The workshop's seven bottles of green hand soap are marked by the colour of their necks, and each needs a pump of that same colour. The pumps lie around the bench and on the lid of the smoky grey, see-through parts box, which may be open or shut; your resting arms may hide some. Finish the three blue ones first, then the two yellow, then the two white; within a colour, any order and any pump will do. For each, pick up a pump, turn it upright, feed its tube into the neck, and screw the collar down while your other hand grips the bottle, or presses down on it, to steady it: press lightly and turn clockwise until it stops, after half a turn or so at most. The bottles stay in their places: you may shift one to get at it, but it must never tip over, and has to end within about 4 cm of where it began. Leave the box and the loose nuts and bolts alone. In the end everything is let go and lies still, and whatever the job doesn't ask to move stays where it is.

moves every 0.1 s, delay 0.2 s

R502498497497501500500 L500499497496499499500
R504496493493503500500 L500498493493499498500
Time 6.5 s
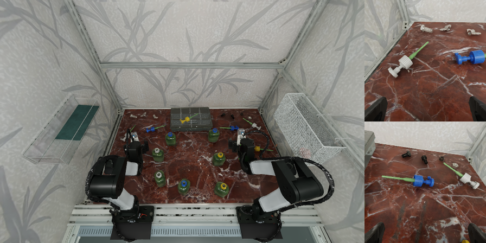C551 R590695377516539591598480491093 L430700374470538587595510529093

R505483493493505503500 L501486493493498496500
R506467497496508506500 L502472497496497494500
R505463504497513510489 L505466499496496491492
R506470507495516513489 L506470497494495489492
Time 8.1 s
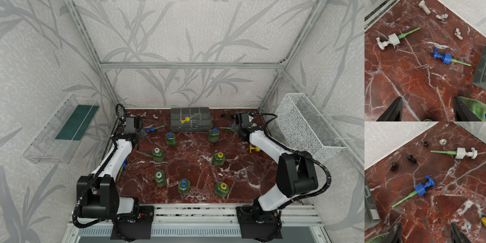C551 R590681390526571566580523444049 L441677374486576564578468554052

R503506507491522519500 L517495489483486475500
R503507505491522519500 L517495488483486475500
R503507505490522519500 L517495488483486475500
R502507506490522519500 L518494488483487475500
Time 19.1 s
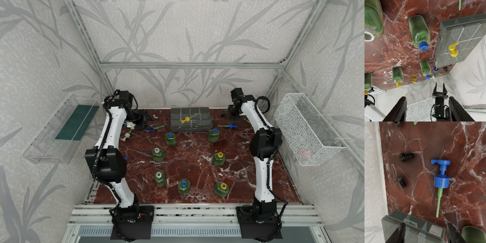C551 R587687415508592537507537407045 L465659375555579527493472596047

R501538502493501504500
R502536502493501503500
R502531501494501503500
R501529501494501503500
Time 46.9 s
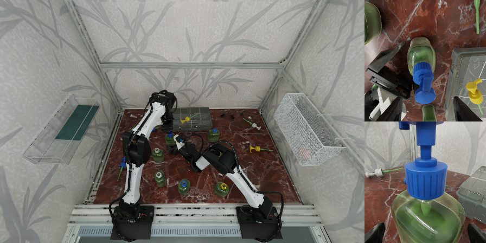C551 R484707381431501572572501569092 L484682384506599511496489599057

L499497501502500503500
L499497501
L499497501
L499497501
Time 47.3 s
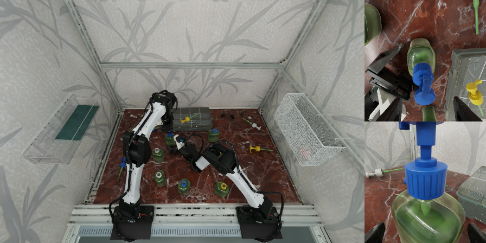C551 R484707381431501572572501569092 L484682384505599512496488599057

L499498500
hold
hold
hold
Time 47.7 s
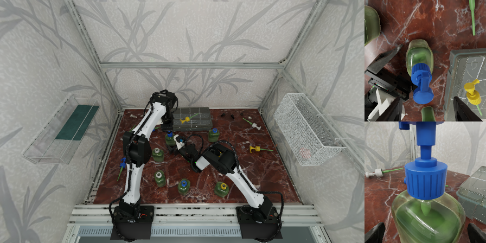C551 R484707381431501572572501569092 L484681384503599513496487599057

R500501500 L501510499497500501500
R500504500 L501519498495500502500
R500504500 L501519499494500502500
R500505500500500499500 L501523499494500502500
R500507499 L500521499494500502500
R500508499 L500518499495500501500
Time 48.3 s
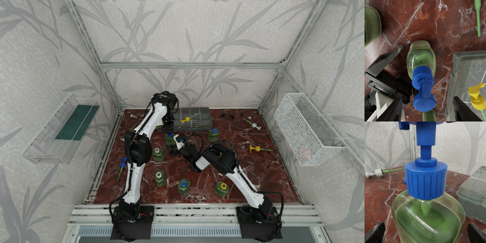C551 R484707381431501572572501569092 L484685384502600509496491600057

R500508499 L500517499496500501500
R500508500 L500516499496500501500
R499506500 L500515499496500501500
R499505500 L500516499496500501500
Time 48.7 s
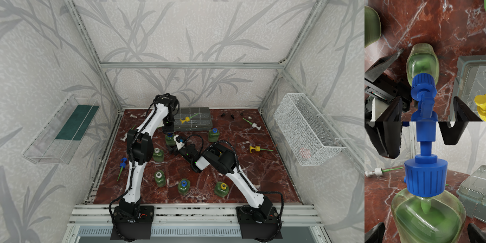C551 R484708381431502572572501569092 L484689384501600506496494600057

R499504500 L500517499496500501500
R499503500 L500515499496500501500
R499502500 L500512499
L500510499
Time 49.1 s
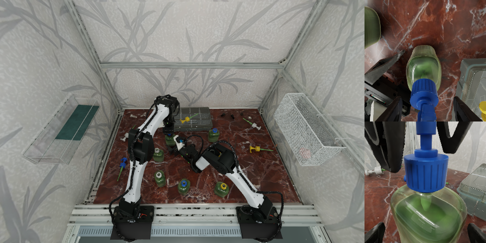C551 R484709381431502572572501569092 L484692384500600504496496600057

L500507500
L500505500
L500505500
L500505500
